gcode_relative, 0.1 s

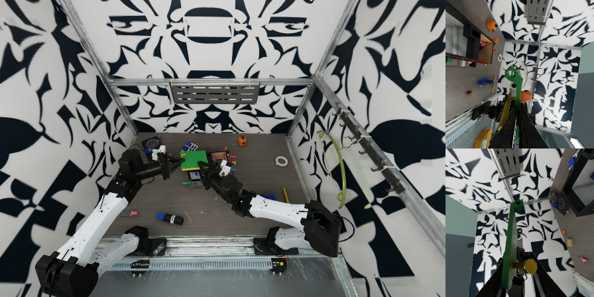R 255 39 304, 73 69 2, -13 16 -98, 30. L 265 115 327, 46 -87 -17, 12 -13 98, 6. Camera -129 -46 891, 63 -2 -77, -1 -100 1

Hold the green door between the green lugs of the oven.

T1 G91 G1 X0.0 Y0.0 Z0.0 A0.0 B0.0 C0.0 S40.6
T2 G91 G1 X0.0 Y0.0 Z0.0 A0.0 B0.0 C0.0 S0.0
